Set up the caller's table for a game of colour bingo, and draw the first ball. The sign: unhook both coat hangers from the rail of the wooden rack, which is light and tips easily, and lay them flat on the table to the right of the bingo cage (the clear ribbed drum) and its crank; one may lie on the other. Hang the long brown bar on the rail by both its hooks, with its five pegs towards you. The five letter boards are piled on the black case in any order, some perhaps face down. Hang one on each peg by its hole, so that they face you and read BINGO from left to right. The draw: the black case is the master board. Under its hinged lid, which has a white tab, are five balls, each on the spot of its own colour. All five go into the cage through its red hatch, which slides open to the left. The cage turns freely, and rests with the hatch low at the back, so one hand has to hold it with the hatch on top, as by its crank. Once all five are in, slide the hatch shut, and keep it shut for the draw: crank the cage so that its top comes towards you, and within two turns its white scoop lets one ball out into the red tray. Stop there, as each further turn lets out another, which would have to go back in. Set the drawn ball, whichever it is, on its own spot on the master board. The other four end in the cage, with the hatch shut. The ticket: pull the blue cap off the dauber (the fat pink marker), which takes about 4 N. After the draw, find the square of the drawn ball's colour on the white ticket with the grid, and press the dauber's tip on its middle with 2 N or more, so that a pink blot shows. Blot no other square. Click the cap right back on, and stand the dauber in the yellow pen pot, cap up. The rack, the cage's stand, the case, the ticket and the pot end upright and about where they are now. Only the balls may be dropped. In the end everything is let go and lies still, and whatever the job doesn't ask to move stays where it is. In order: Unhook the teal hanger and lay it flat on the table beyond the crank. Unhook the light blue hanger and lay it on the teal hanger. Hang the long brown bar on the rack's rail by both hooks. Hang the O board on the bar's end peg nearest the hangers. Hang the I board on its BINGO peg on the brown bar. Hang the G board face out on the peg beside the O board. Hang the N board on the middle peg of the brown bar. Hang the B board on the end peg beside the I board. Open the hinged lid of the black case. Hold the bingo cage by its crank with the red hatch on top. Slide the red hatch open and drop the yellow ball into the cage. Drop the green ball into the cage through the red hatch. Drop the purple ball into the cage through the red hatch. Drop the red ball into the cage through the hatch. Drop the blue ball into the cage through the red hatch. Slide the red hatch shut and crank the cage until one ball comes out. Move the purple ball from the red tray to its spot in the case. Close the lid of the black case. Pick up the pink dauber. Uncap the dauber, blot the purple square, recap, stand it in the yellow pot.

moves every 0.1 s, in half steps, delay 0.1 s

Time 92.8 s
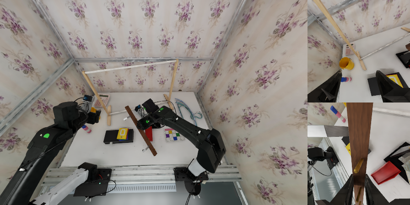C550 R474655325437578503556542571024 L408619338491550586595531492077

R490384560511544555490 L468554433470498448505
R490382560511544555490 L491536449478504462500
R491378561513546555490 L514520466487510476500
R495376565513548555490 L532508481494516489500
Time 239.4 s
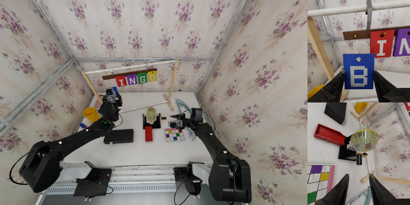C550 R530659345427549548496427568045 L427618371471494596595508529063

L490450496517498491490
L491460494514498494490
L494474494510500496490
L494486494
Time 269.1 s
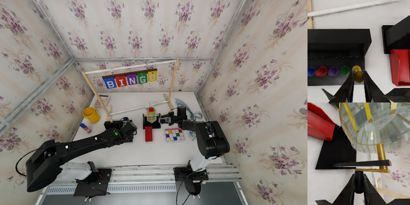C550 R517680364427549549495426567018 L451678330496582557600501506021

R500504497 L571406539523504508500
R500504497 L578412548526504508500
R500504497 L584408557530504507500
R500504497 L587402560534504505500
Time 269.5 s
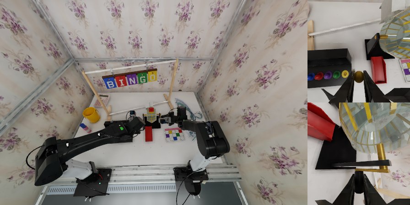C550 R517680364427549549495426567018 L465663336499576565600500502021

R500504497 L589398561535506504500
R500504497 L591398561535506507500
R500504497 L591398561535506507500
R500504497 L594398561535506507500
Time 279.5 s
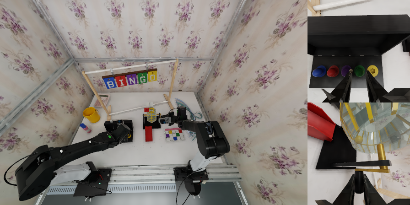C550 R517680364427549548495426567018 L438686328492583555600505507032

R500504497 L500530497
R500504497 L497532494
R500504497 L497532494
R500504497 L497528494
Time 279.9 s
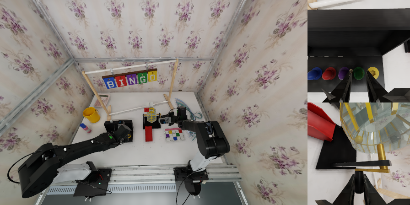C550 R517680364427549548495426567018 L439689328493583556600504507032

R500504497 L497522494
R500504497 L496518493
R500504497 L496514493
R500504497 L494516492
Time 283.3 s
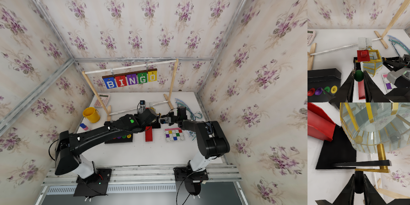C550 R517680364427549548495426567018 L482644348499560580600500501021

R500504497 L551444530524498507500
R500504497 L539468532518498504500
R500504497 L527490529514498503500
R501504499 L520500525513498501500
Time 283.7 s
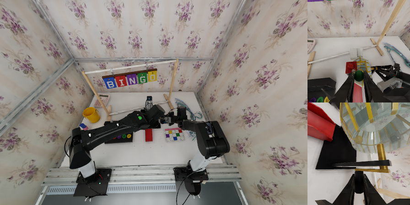C550 R517680364427549548495426567018 L490639353498553585600503501021

R501504499 L516502524511498500500
R500504497 L512502522510498498500
R500504497 L506504520507498498500
R500504497 L502510518506496500500
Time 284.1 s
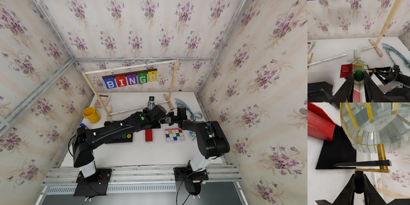C550 R517680364427549548495426567018 L493640355499551586600503499021

R500504497 L500516517
R500504497 L502516516
R501504499 L502516516
R500504497 L503512514
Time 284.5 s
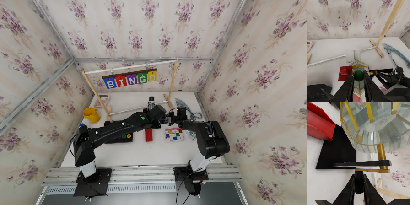C550 R517680364427549548495426567018 L493643358498550587600503500021

R500504497 L504506510
R500504497 L504502507
R500504497 L503502506
R500504497 L501502504
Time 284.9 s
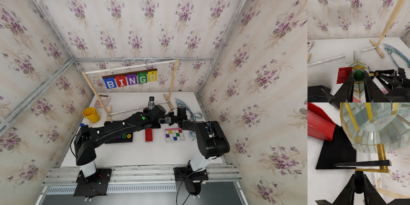C550 R517680364427549548495426567018 L493643359498549587600503500021

R500504497 L503502503
R500504497 L501502504
R501504499
R500504497
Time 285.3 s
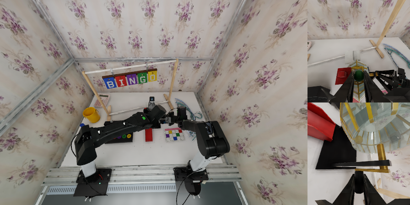C550 R517680364427549548495426567018 L494644359498549587600503500021

R500504497 L499494501
R500504497 L497494500
R501504499 L500496500
R500504497
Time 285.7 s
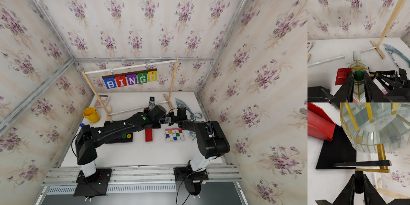C550 R517680364427549548495426567018 L493644359498549587600503501021

R500504497
R500504497
R500504497
R500504497
R500504497 L500498500500500500514
R500504497 L501498499500500500511
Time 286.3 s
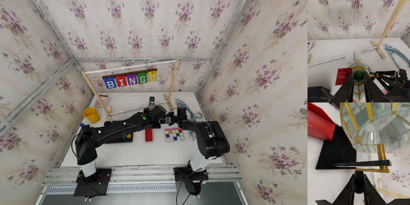C550 R517680364427549548495426567018 L493644359497548587600503501023

R500504497 L501498499500500500506
R501504499
R501504499
R500504497
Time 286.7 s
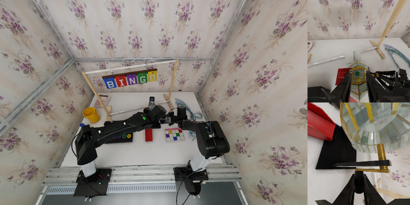C550 R517680364427549548495426567018 L493644359497548587600503501032

R500504497 L501474476
R501504499 L501450453
R500504497 L474460441496500499500
R500504497 L450478434491500497500
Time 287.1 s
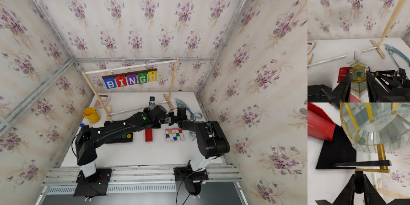C550 R517680364427549548495426567018 L494642357497549587600505501032

R500504497 L420504442486498497500
R500504497 L413526452483496497500
R500504497 L419542460480498497500
R501504499 L422552466479498496500
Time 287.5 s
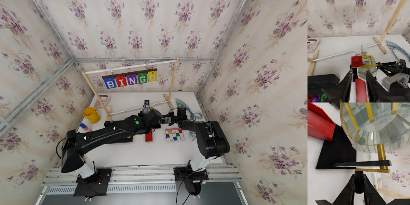C550 R517680364427549548495426567018 L484642348496552585600505502032

R500504497 L422552466477498495500
R500504497 L425548466479498493500
R500504497 L426546464479500490500
R500504497 L426548464479500490500
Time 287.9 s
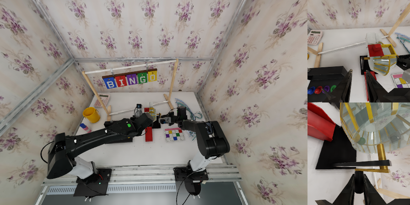C550 R517680364427549548495426567018 L471650344493560580600507504032

R500504497 L429548464479500490500
R500504497 L434548464480500492500
R500504497 L434548464480500492500
R501504499 L434550464480500492500
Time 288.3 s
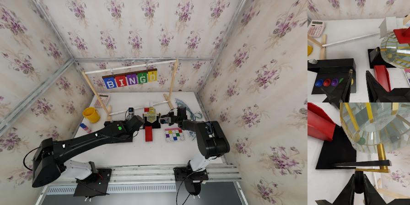C550 R517680364427549548495426567018 L460657340492566574600507505032

R500504497 L434550464479502490500
R500504497 L434550464480502492500
R500504497 L436550463480504492500
R500504497 L439552463480504492500
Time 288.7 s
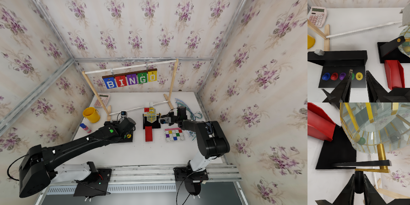C550 R517680364427549548495426567018 L447665335491573567600506508032

R500504497 L439552463480504492500
R500504497 L440552464480504492500
R500504497 L446560464482506493500
R500504497 L454564470483506495500
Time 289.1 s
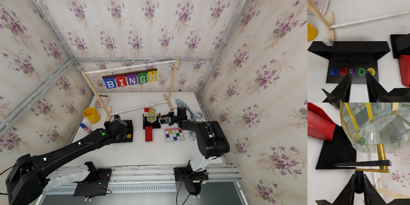C550 R517680364427549548495426567018 L434673330490579560599505510032

R500504497 L470558474486508495500
R500504497 L488552486490508493500
R500504497 L503546494496508490500
R500504497 L510544498498508490500
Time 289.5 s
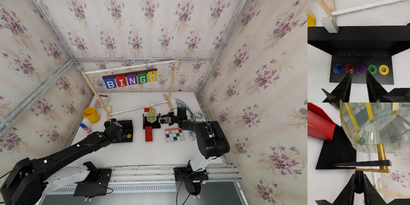C550 R517680364427549548495426567018 L428682327489583555599507509032

R500504497 L510542498498506493500
R501504499 L507532498498504493500
R500504497 L507526498500504494500
R500504497 L506524497500504494500
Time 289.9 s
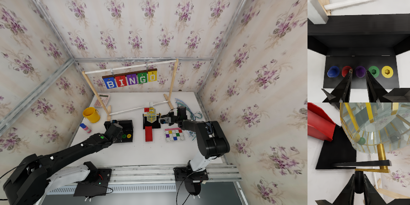C550 R517680364427549548495426567018 L428687328491583555600506508032

R500504497 L504528493497504494500
R500504497 L503528491497502494500
R500504497 L503528491497502494500
R500504497 L503524491497502494500
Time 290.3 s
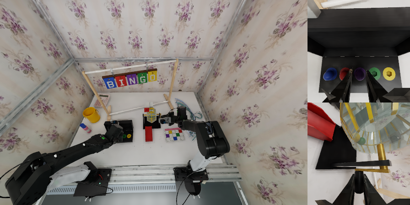C550 R517680364427549548495426567018 L429690328492583555600505507032

R500504497 L503520491497502494500
R500504497 L504514493497502494500
R500504497 L503512491496502496500
R500504497 L501512490496502496500
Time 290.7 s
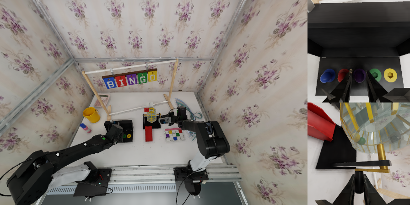C550 R517680364427549548495426567018 L429691328492583556600505507032

R500504497 L501512490496502496500
R500504497 L501510490
R500504497 L501506493
R500504497
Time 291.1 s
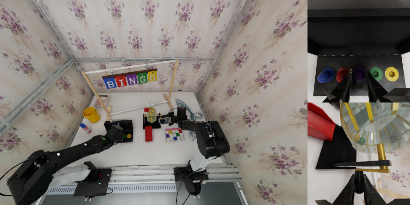C550 R517680364427549548495426567018 L429692327493584554600504507032

R500504497
R500504497
R500504497
R500504497
R500504497 L499498501500500500485
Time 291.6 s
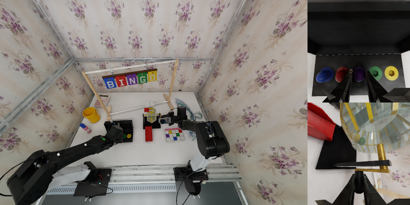C550 R517680364427549548495426567018 L429693327494584554600503506032

R500504497 L499498501500500500485
R500504497 L499500501500500500492
R500504497
R500504497
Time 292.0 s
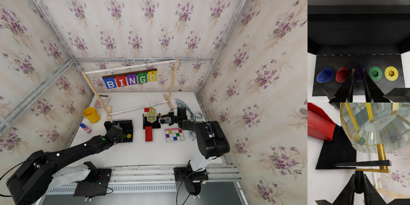C550 R517680364427549548495426567018 L429692327494584554600503507021

R500504497
R500504497 L500470497500500500506
R500504497 L500438497
R500504497 L511402497501500501500
R500504497 L523380503504500501500
R501504499 L547394506507500504500
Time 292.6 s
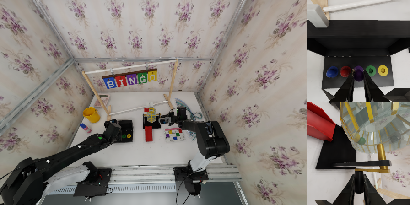C550 R517680364427549548495426567018 L430682328496582557600500506021

R500504497 L562414510509500508500
R500504497 L578428520513498510500
R500504497 L585432533519494510500
R500504497 L590426543524492507500
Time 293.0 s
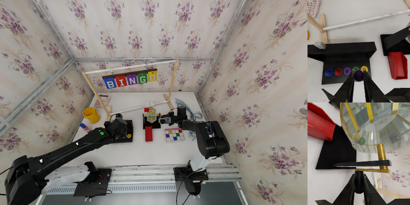C550 R517680364427549548495426567018 L443667331499579562600500501021

R501504499 L593420548528492505500
R500504497 L594416550528492505500
R500504497 L595416548530494504500
R500504497 L597418547530494507500
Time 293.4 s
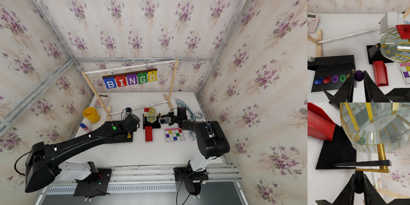C550 R517680364427549548495426567018 L461656339499571571600500501021

R500504497 L595420545530494507500
R500504497 L597422547530496507500
R500504497 L597422544530496507500
R500504497 L585434541527496507500
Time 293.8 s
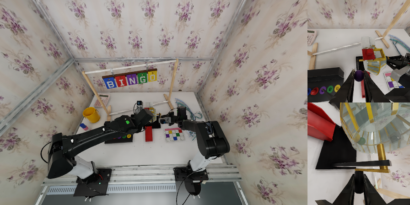C550 R517680364427549548495426567018 L476645346500561579600500500021

R501504499 L574448539524496510500
R501504499 L551468528519496510500
R500504497 L533494526513496510500
R500504497 L523512525510498507500
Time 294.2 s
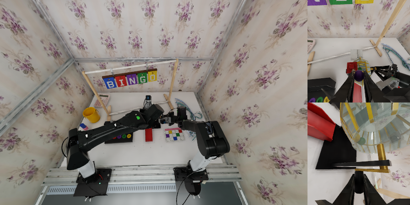C550 R517680364427549548495426567018 L490636353499552586600500501021

R500504497 L519518524509498506500
R500504497 L516520524509498503500
R500504497 L513522521506498503500
R500504497 L506526520504498504500
